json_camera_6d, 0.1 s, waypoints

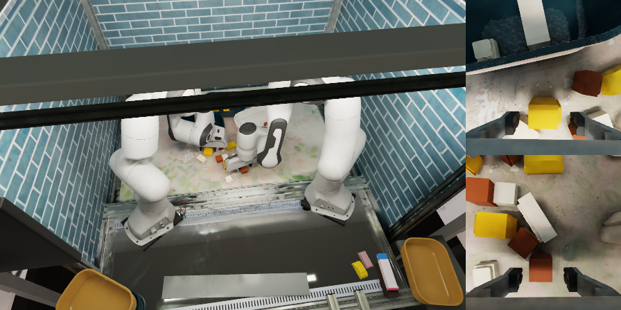R 58 58 1385, -1 59 81, 92 -32 24, 52. L -126 -30 1447, 0 60 80, 100 4 -3, 65. Camera 1191, 0 -59 -81
{"right": {"position": [0.058, 0.058, 1.385], "rotation": [-0.400, -0.744, 0.535, 0.917, -0.317, 0.243], "gripper": 0.052}, "left": {"position": [-0.126, -0.030, 1.447], "rotation": [0.047, -0.798, 0.601, 0.999, 0.038, -0.028], "gripper": 0.065}}

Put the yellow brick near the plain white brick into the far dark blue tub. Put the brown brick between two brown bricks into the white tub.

{"right": {"position": [0.052, 0.069, 1.401], "rotation": [-0.407, -0.736, 0.541, 0.913, -0.323, 0.248], "gripper": 0.053}, "left": {"position": [-0.125, -0.022, 1.464], "rotation": [0.049, -0.803, 0.594, 0.999, 0.042, -0.027], "gripper": 0.065}}
